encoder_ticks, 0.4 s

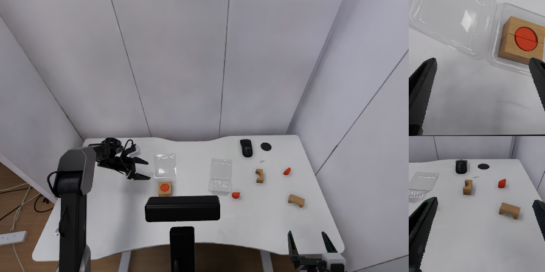R joints -1 0 -2 -1 0 0, 130 -335 241, 100 -2 -9, -2 -100 -2, 92. L joints 3 138 -100 38 -52 66, 451 224 87, 13 -78 -62, -93 -30 19, 88. Camera -46 -36 891, 66 0 -75, 0 -100 0
2035,2048,2028,2038,2048,2049,92,2085,3622,906,2476,1454,2803,88

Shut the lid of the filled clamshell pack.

2035,2048,2028,2038,2048,2049,92,2105,3728,844,2410,1339,2740,88
